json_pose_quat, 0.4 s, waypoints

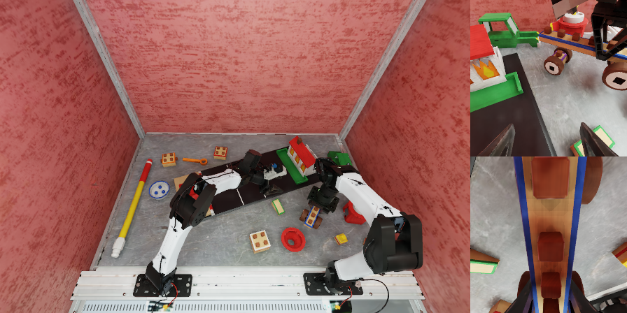R 251 -280 94, -1 1 -100, -57 -82 0, 31. L 366 -149 95, -5 -91 -41, -100 6 0, 66. Camera -119 58 886, 63 -1 -78, -1 -100 1
{"right": {"position": [0.251, -0.280, 0.094], "rotation": [0.002, -0.955, 0.298, 0.003], "gripper": 0.031}, "left": {"position": [0.366, -0.149, 0.095], "rotation": [0.395, 0.576, -0.611, 0.372], "gripper": 0.066}}

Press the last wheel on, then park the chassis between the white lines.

{"right": {"position": [0.251, -0.284, 0.088], "rotation": [0.001, -0.955, 0.295, 0.005], "gripper": 0.001}, "left": {"rotation": [0.394, 0.577, -0.611, 0.372]}}
